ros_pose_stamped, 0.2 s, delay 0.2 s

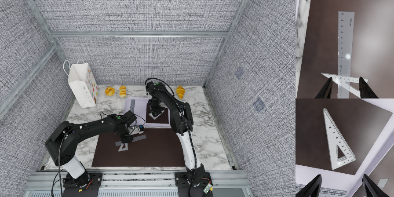R 411 -99 70, -3 5 -100, -97 -24 2, 69. L 224 64 50, 5 -18 -98, -96 -29 0, 43. Camera -126 -52 876, 64 0 -77, -1 -100 0
right_pose: {position: {x: 0.4111, y: -0.0994, z: 0.0697}, orientation: {x: -0.787, y: 0.616, z: 0.028, w: 0.011}}
right_gripper: {position: 0.0692}
left_pose: {position: {x: 0.2242, y: 0.0637, z: 0.0497}, orientation: {x: 0.801, y: -0.591, z: 0.074, w: 0.057}}
left_gripper: {position: 0.0432}

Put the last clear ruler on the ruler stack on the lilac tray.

right_pose: {position: {x: 0.4111, y: -0.0995, z: 0.0697}, orientation: {x: -0.787, y: 0.616, z: 0.027, w: 0.011}}
right_gripper: {position: 0.0696}
left_pose: {position: {x: 0.2295, y: 0.0554, z: 0.0240}, orientation: {x: 0.792, y: -0.601, z: 0.083, w: 0.062}}
left_gripper: {position: 0.0438}
